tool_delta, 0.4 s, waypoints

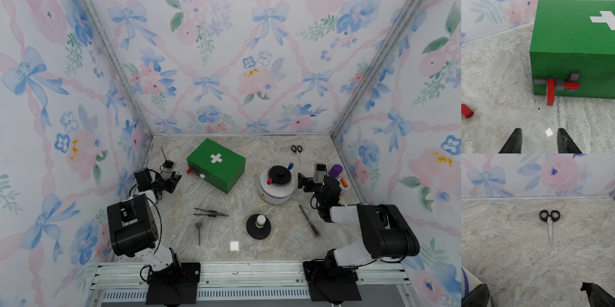R 388 796 492, -5 35 94, 100 3 4, 92. L -253 802 488, 44 47 76, 86 2 -50, 35. Camera 902, 1 79 61, 100 -1 0

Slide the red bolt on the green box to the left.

L499512514493501501499
